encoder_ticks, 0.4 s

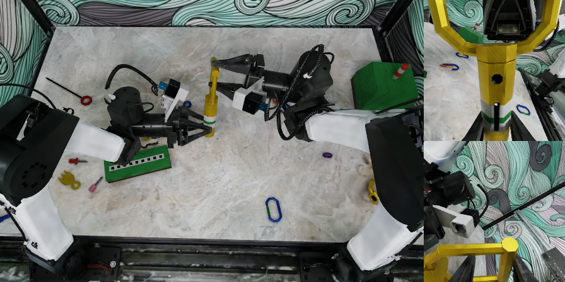R joints 21 107 53 64 -61 -52, 363 -13 241, 13 99 9, 48 -14 87, 41. L joints -22 114 40 63 64 -19, 307 13 122, 4 -100 -6, -88 -6 48, 28. Camera -2 -18 698, 42 3 -91, 2 -100 -2
2282,3266,2649,2781,1350,1454,41,1793,3349,2505,2769,2780,1834,28

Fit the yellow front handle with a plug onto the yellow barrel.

2274,3264,2647,2803,1359,1464,41,1795,3337,2506,2756,2784,1842,0
